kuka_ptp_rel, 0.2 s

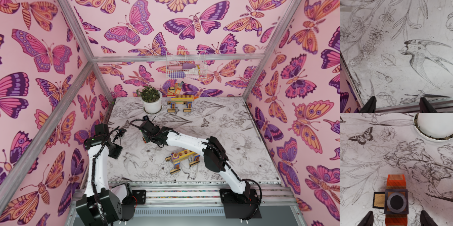R joints 62 133 119 -35 23 24, 342 195 131, 61 34 -71, 48 -87 0, 53. L joints 19 63 56 -67 0 40, 205 377 146, 24 9 -97, -33 -93 -17, 49. Camera -121 59 908, 62 1 -79, -1 -100 -2

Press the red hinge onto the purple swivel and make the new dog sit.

R: PTP_REL {A1 -0.09, A2 0.06, A3 -0.18, A4 0.16, A5 -0.21, A6 -0.01}
R: GRIP(53.8)
L: PTP_REL {A1 -0.01, A2 -0.02, A3 -0.07, A4 0.04, A5 -0.06, A6 0.06}
L: GRIP(49.1)
